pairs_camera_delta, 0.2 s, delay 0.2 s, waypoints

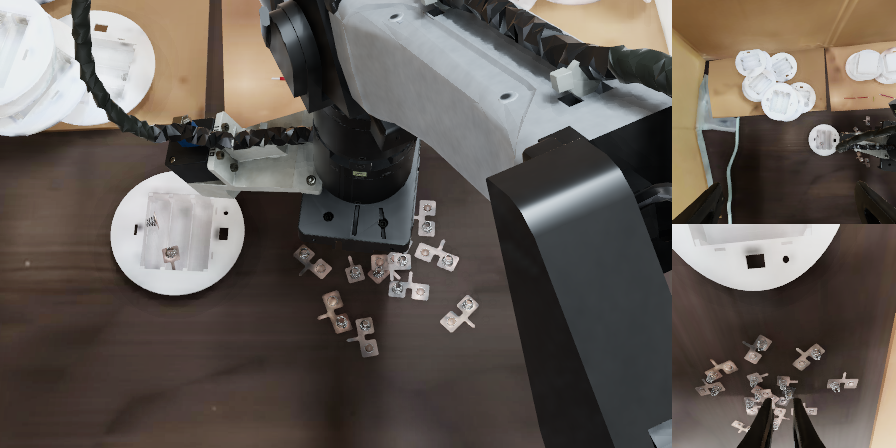R 15 -4 728, -1 38 93, 12 -92 38, 16. L -204 -114 463, -3 -14 99, 100 1 3, 93. Camera 712, 1 -38 -93

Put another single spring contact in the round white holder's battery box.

R: position x=+2 y=+6 z=+12 rotation rx=-0.5 ry=+0.4 rz=+0.3 grip=-1 | L: position x=+0 y=+0 z=+0
